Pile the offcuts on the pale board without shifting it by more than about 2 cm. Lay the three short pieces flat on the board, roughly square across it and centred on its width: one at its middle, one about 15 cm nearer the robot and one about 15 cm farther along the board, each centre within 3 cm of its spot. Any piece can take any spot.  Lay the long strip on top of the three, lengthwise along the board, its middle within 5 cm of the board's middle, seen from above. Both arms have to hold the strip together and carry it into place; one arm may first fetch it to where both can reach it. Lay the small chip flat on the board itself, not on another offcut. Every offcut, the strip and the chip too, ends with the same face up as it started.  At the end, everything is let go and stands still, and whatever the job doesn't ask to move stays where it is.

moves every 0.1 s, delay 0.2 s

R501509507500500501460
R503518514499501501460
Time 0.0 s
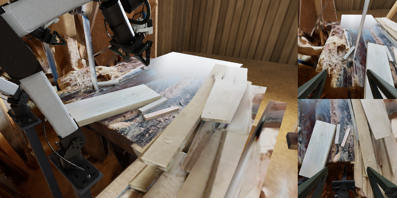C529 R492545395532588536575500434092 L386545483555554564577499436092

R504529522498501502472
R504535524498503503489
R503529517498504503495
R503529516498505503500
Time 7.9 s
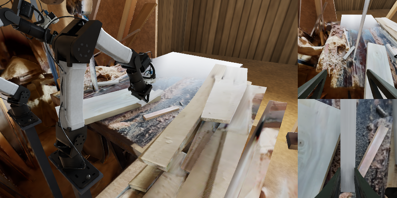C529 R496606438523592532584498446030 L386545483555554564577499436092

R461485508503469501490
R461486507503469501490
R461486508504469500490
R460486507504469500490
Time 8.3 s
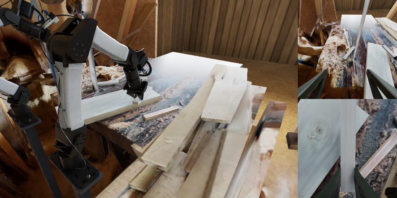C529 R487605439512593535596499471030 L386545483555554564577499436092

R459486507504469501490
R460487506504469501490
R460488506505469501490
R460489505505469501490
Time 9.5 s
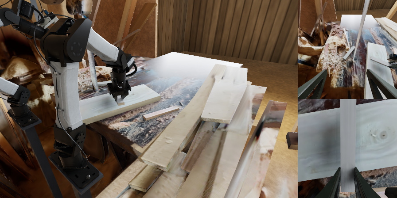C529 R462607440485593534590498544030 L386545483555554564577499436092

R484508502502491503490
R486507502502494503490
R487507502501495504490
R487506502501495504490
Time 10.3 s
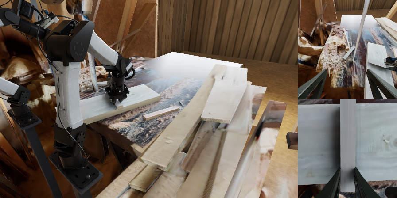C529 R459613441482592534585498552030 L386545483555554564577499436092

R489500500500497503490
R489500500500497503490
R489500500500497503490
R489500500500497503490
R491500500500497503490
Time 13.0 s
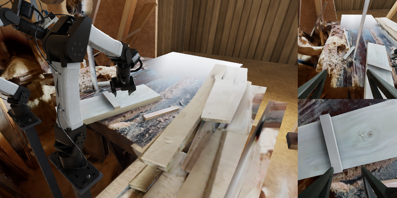C529 R471602442487592538597503526067 L386545483555554564577499436092

R558492511502532494500
R558491511502532493500
R558491510502532493500
R558492510502532493500
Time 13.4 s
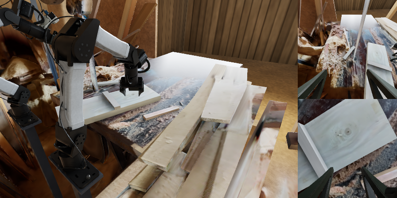C529 R483603446498592539600502499067 L386545483555554564577499436092

R558492508502532493500
R559492508503532493500
R559491507503533493500
R559491506503533492500
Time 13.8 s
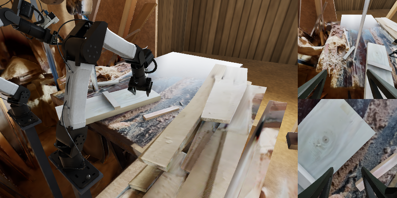C529 R495605449509592537596501473067 L386545483555554564577499436092

R559491505503533492500
R560491504503533492500
R560490503503533492500
R559490501503533492500
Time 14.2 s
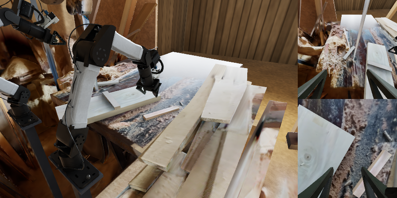C529 R507607452520592534586500449067 L386545483555554564577499436092

R557491499503533492500
R557492497503533491500
R557492496503534491500
R556492495503533491500
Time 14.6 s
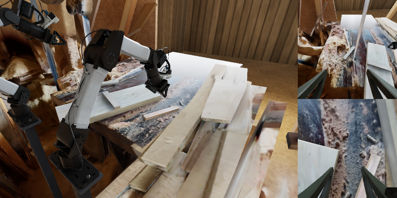C529 R520609455530591529569500428067 L386545483555554564577499436092

R545490494503526491500
R542489492503524491500
R540488492502522492500
R541488493503522491500
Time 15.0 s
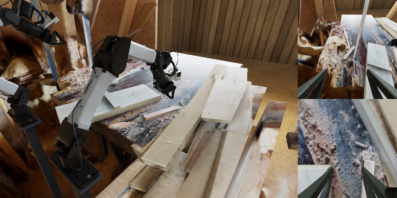C529 R529611456538590522552499414067 L386545483555554564577499436092

R536488491502519491500
R532488490501517492500
R531487491501516492500
R531487492502515491500
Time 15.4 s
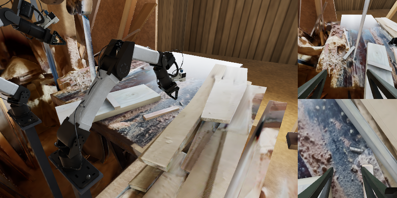C529 R534612456541589517539500408067 L386545483555554564577499436092

R531488490502514491500
R530488490501514492500
R530488490501514492500
R528487491501512492500
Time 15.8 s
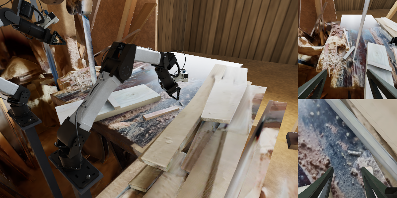C529 R538612457544589515532500405067 L386545483555554564577499436092

R524487490501510492500
R522486490500509492500
R521486490500508492500
R520486491500507492500
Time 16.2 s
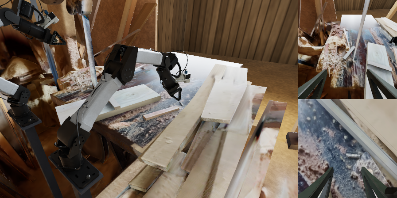C529 R539613457545588514528501404067 L386545483555554564577499436092

R520486491500507493500
R518487492500506493500
R513490494500504495500
R505496497499502497500
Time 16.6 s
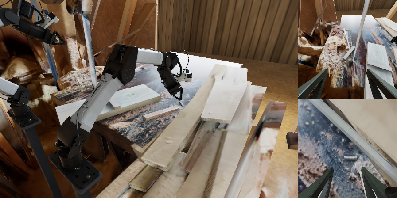C529 R543610455549586512523500403067 L386545483555554564577499436092

R501497500
R500497502
R499498502
R499498503
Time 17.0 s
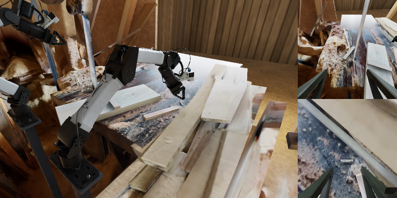C529 R545610454552585509521498402067 L386545483555554564577499436092

R498499502
R499499502
hold
R500509502501502501500
R501518502500504501500
R502522501500505501500
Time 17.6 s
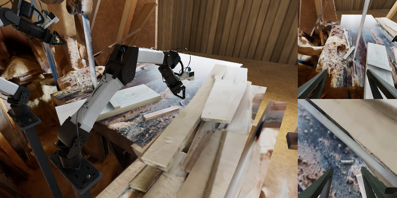C529 R545609454552585510521499402067 L386545483555554564577499436092

R503524500499504501500
R503521499
R504516500
R503514499
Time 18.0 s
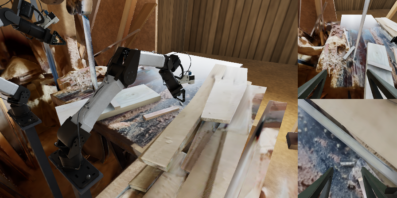C529 R546615455552585508517499401067 L386545483555554564577499436092

R502514499
R502515499
R502516498
R502517498
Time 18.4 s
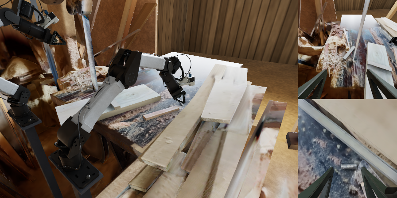C529 R547617455553585509517500401067 L386545483555554564577499436092

R501512498
R501508498
R501506497
R501506497
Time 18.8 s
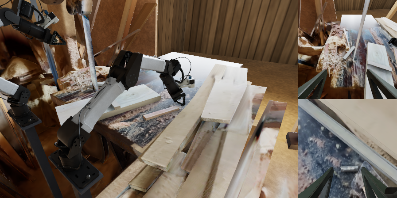C529 R547620456552585509517500401067 L386545483555554564577499436092

R501506497
R500506497
R500507497
R500506497
R500506497
R500504497
R500502498
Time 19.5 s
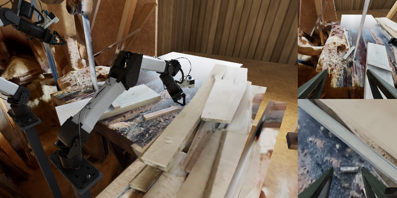C529 R547621456552585508517499401067 L386545483555554564577499436092

R500501498
R500502498
R499501499
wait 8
R500500500500500500460
R500500500500500500460
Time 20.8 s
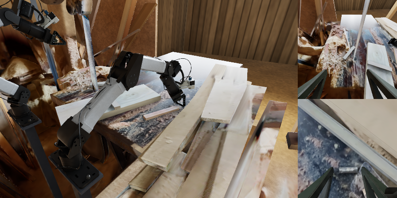C529 R547621455552585508516499401067 L386545483555554564577499436092

R500500500500500500460
R500500500500500500460
R500500500500500500460
R500500500500500500460
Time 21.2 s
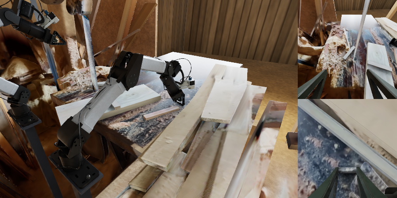C529 R547621455552585508516499401043 L386545483555554564577499436092

R500487500
R500475500
R491462505502497499490
R484451513504495497490
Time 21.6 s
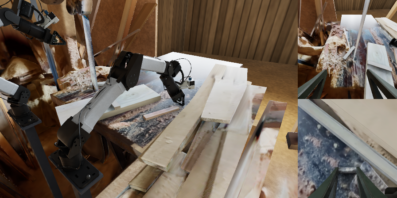C529 R546621453550587505516496401043 L386545483555554564577499436092

R473450518505493497490
R463449524506491496490
R457453527506489497490
R470463521505492497490
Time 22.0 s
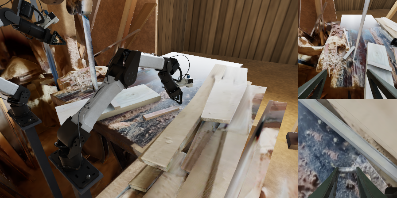C529 R540616455549587506520496402043 L386545483555554564577499436092

R471469518505492497490
R467472517505491498490
R461470517505490498490
R469467519506491497490
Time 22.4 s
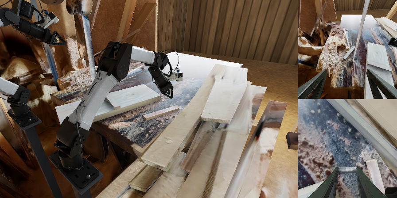C529 R529613459548587510528495404043 L386545483555554564577499436092

R467468520506491497490
R465472519506491498490
R460474518505490498490
R468474517506491498490
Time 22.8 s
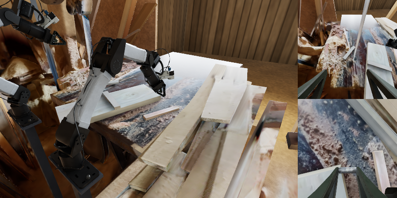C529 R518611462548587514536495407043 L386545483555554564577499436092

R471477516506492498490
R476481514506493498490
R477484512505494499490
R478483512505494499490
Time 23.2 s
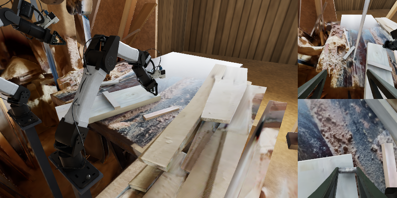C529 R509612466547587518543496410043 L386545483555554564577499436092

R483480512506495499490
R487484510506496499490
R491487509505497499490
R492489508505497500490
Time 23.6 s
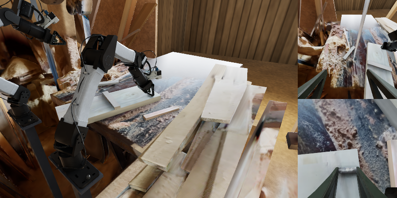C529 R505613467547586520545496411043 L386545483555554564577499436092

R491492508504497500490
R491495507503497501490
R491498507503497501490
R490499507503497501490
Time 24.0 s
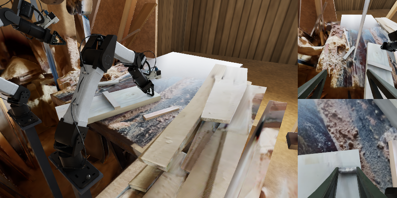C529 R505613468548585521545497411043 L386545483555554564577499436092

R490498505502497501490
R490498504501497502490
R490498504501497502490
R490498504501497502490
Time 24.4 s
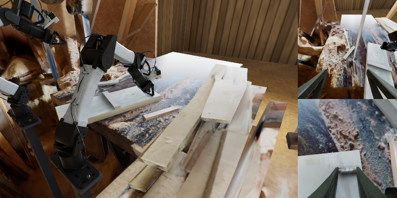C529 R505613468549584523545498411043 L386545483555554564577499436092

R490498504501497502490
R490498504501497502490
R490498504501497502490
R492498504501497502490
R495498503
R498498502
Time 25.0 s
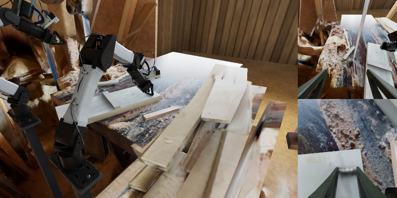C529 R503613469548585523547498412043 L386545483555554564577499436092

R499498501
hold
hold
R501498500
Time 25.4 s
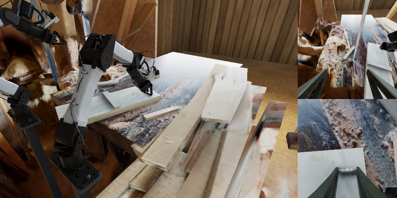C529 R502613469546585525548499412043 L386545483555554564577499436092

R502498500
R502498499
R502498499
R502498499
R502498499
R501497499500501499531 L500500500500500500470
R501496499500501499531 L500500500500500500470
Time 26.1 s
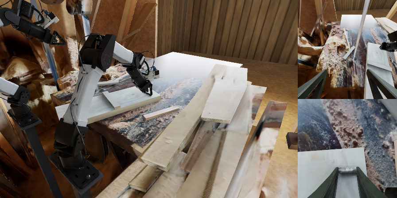C529 R502613469546585525548500413043 L386545483555554564577499436092

R498485498500501499525 L500500500500500500486
R497475497
R497464497502501498500 L498509498500502501500
R499456501505501497500 L496519496499503503500
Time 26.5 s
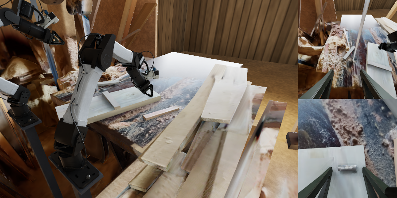C529 R500613467544587522549497413072 L386545483555554564577499436062

R504460500505502497500 L497535501497506506500
R508469498505502498500 L499540506497509508500
R511476496504502499500 L501542509497512509500
R513482491503502500500 L505541515497513510500
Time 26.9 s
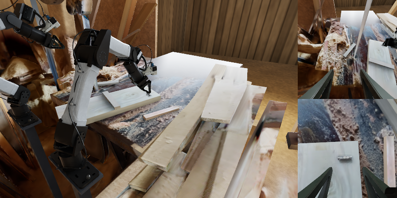C529 R498605465543588522550497413072 L385553483553558562576500435062

R516487487502503500500 L508541520496514510500
R519491482500503501500 L509539522495514511500
R516494485 L506528514496510508500
R516496484500502501500 L507523516498510507500
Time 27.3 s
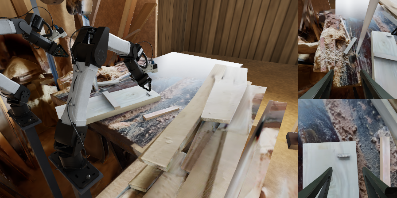C529 R499602462541588523550499413072 L386567490552569551568503427062

R516497482500502501500 L509521522499511506500
R518497479499502502500 L510527528497512508500
R517495485 L508515521500509505500
R517497482500501501500 L510511523502510505500
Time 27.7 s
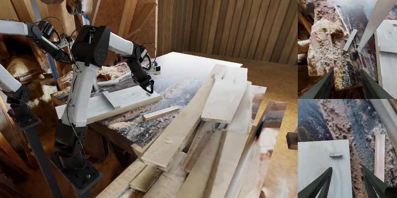C529 R502603456537590520549499413072 L388579496549578540561502421062

R517500477499501502500 L512512527501510506500
R521501472498501503500 L515521532499511509500
R519498481 L510516522500509507500
R516498482500501501500 L512515522501510508500
